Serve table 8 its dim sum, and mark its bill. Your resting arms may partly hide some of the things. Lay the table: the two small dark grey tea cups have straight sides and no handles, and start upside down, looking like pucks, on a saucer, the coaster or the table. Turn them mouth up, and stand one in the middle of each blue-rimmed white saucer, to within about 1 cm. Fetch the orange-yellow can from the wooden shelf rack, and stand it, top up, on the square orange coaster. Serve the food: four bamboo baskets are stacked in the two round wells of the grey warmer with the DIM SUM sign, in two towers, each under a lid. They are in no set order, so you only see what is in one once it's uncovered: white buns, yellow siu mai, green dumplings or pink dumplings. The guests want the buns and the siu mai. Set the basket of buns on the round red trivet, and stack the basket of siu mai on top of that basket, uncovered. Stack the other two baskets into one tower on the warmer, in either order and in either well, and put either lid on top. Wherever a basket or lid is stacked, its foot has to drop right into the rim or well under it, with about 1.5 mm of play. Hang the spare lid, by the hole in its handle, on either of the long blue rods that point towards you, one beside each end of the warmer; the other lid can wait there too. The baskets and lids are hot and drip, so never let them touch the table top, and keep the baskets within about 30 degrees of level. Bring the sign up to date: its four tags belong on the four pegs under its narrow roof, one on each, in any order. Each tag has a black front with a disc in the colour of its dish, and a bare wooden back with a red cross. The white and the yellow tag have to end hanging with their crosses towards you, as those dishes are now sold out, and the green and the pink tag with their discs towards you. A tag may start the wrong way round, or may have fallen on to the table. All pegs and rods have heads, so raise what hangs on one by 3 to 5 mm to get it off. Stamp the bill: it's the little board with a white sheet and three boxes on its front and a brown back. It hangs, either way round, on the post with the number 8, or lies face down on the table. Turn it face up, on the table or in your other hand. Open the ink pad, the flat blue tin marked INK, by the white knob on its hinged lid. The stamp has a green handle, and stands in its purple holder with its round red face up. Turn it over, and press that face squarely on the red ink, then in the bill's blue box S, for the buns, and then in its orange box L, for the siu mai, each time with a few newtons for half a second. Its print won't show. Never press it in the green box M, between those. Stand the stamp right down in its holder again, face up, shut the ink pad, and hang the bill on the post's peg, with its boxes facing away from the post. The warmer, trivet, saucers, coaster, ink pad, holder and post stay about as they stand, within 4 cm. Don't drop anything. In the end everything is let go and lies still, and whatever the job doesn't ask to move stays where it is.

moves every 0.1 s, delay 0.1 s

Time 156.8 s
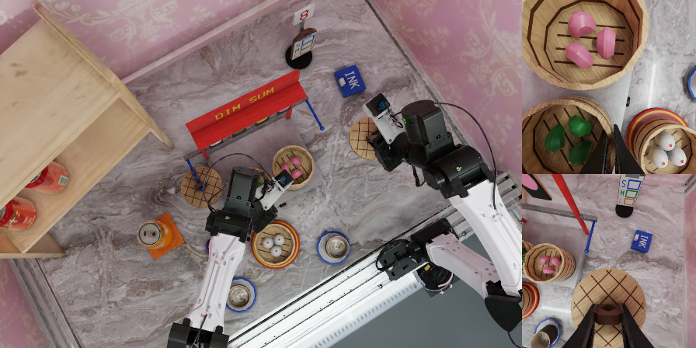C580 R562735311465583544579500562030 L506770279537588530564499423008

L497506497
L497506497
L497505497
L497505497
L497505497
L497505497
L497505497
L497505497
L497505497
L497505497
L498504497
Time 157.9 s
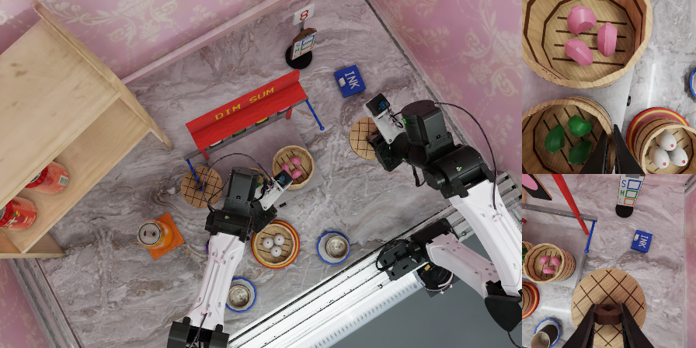C580 R562735311465583544579500562030 L505771279537589529564498424008

L499502498
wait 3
L500502500
L500504500
L500506501
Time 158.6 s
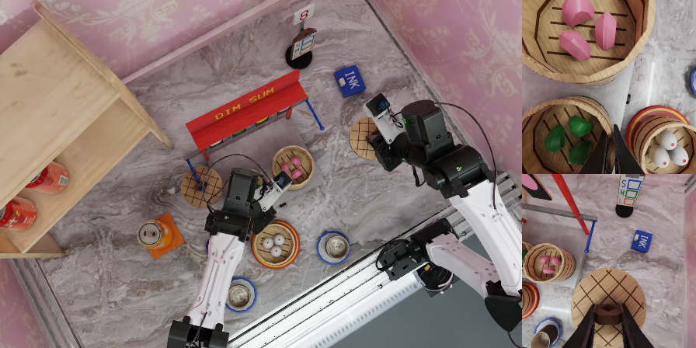C580 R562735311465583544579500562030 L505772278536589528565497424008

L500507502
L500506503
L500505503
L500505503
L500505503
L500505503
L500505503
L500505503
L500505503
L500502503
L500499503
L500497503
L500494503
L500491503
L500488503
L500488503
L500488503
L500488504
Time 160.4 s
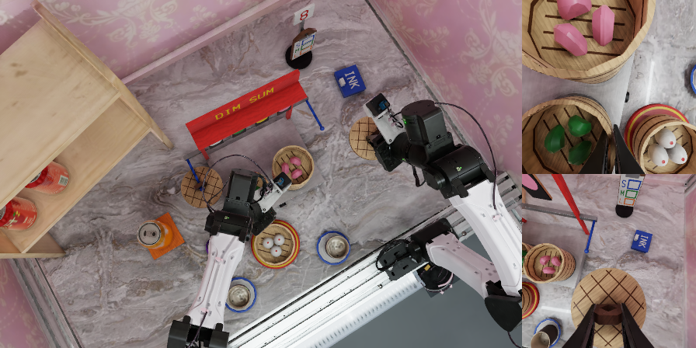C580 R562735311465583544579500562030 L505772277536589527565497424008

L501488505
L500490505
L500492503
L500495501
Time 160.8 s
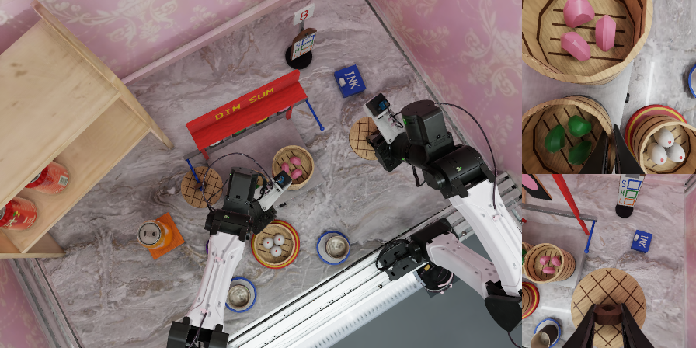C580 R562735311465583544579500562030 L505771278536589527565497424008

L500495502
L500494502
L500494502
L500494502
L500494502
L500494502
L500494502
L500495502
L500495502
L500495502
L500495502
L500495501
L500496501
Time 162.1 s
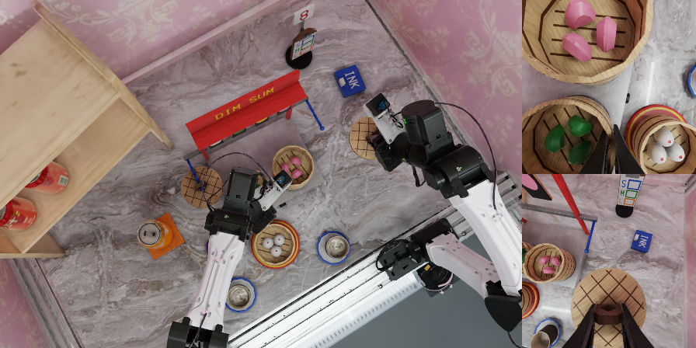C580 R562735311465583544579500562030 L505770278536589527565497424008

L500497500
L500497500
L500497500
L500497500
L500497500
L500498500
L500500500
L500501500
L500502500
L500504500
L500505500
L500505500
L500505499
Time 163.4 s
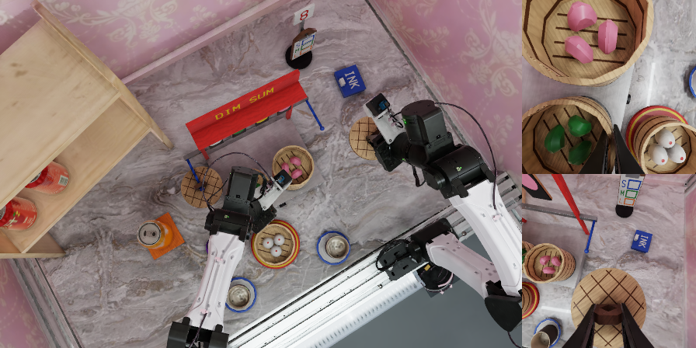C580 R562735311465583544579500562030 L505770279536589528565498424008

L499505499
L500505498
L500505498
L500505498
L500505498
L500506498
L500505498
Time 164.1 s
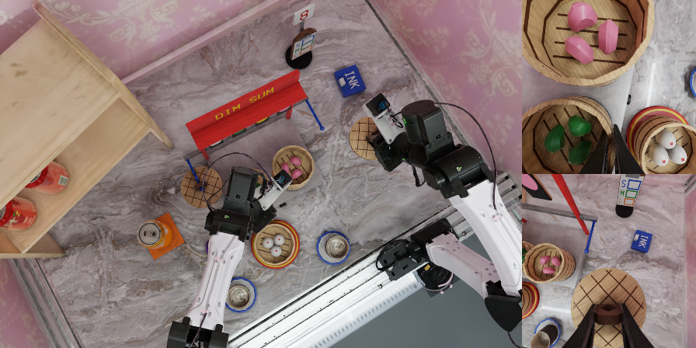C580 R562735311465583544579500562030 L505771279536589528565498424008

L500503499
hold
hold
L500504500
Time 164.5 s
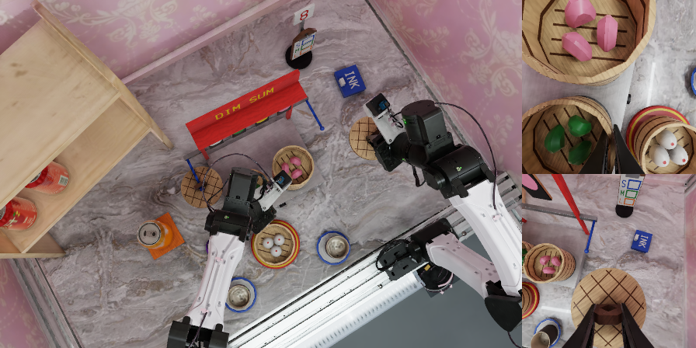C580 R562735311465583544579500562030 L505771279536589528565498424008

L500506500
L500507500
L500509500500501501493
L500508500
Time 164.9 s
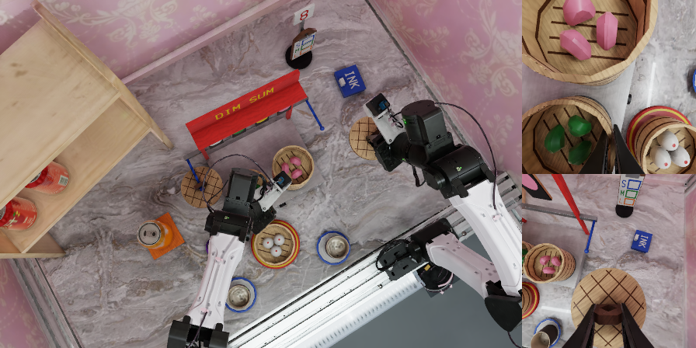C580 R562735311465583544579500562030 L505772278536589529565498424008

L500506500
L501506500
L501506500
L501506500
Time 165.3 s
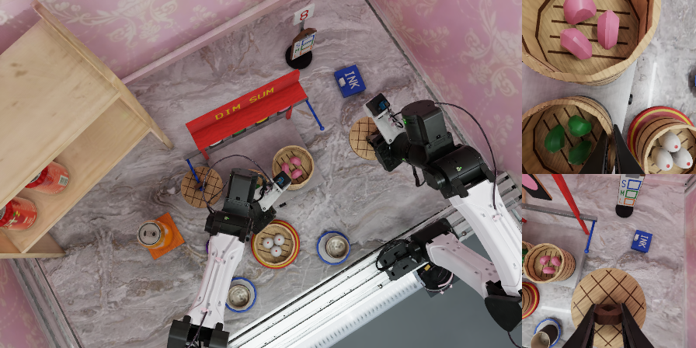C580 R562735311465583544579500562030 L505772279536589529565499424008

L501506499
L501506499
L501506499
L501506499
L501506499
L501506499
L501506499
L500505499
L500505499
L500504499
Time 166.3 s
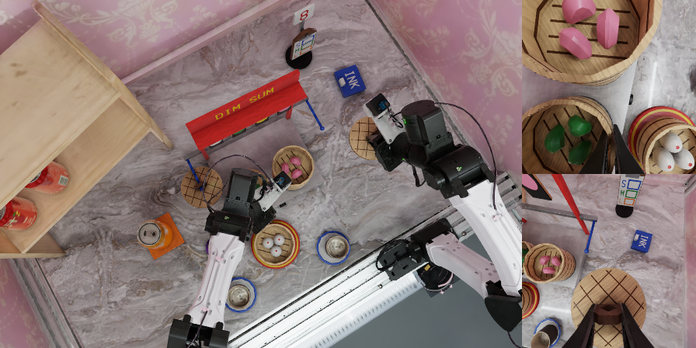C580 R562735311465583544579500562030 L505773279536589529564499423008

L500503499
L500503500
L500503500
L500503499
L500502500
L500502499
L500503499
L500503499
L500503499
L500502500
L500502500499500500514
L500502500499500500514
L501502499499500500512
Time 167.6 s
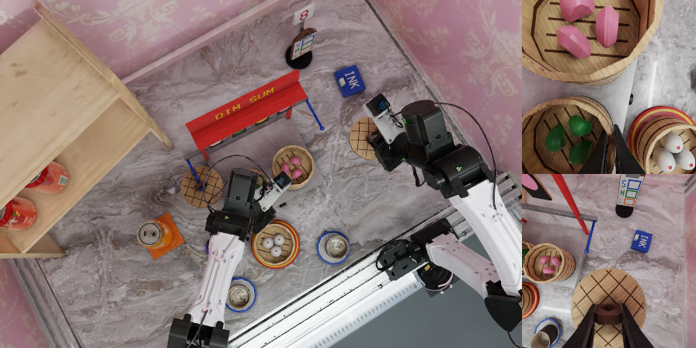C580 R562735311465583544579500562030 L505773279536589529564499423020

L501502499
hold
L500502499
L500502499
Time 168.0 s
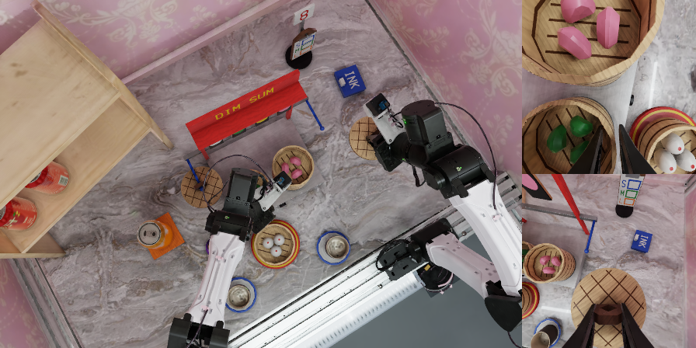C580 R562735311465583544579500562030 L504773278535589528564499423021

L500502498
L496481495500500499500
L492460492501500498500
L494439491501501498500
L497419493503502497500
L516420501502507497500
L532436501498512498500
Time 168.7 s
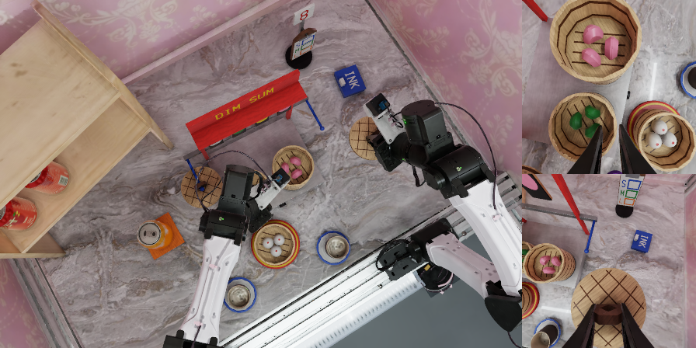C580 R562735311465583544579500562030 L503755281536587533563503422021

L546467506495516500500
L557499508492519501500
L545525502490514502500
L528531498491509502500
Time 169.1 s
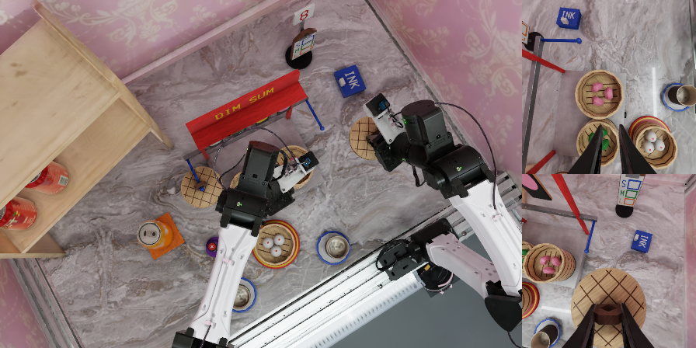C580 R562735311465583544579500562030 L521749288541588526548504413021

L512520495494504500500
L508507498497502499500
L507504500
L507506501
